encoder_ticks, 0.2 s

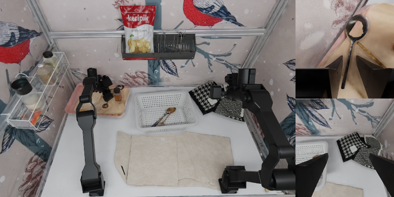R joints 0 71 75 -44 1 0, 356 -309 295, 76 -1 -65, -1 -100 0, 86. L joints 9 150 131 -39 23 65, 623 333 33, 54 -32 -78, -79 -51 -34, 27. Camera -199 71 899, 65 -1 -76, -2 -100 0
2047,2855,2898,1542,2055,2052,86,2147,3757,3535,1609,2312,2789,27

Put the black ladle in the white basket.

2047,2855,2898,1542,2055,2052,86,2147,3757,3534,1609,2312,2789,25
